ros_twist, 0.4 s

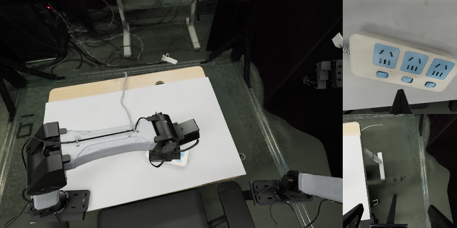R 272 -446 314, 47 0 -88, -1 -100 0, 95. L 134 21 63, -1 1 -100, -1 -100 -1, 0. Camera -27 5 708, 46 -2 -89, -4 -100 0

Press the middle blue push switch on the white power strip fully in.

right_twist: {linear: {x: 0.000, y: 0.000, z: 0.000}, angular: {x: 0.00, y: 0.00, z: 0.00}}
right_gripper: {position: 0.095}
left_twist: {linear: {x: -0.003, y: -0.011, z: -0.022}, angular: {x: 0.00, y: 0.00, z: 0.00}}
left_gripper: {position: 0.000}
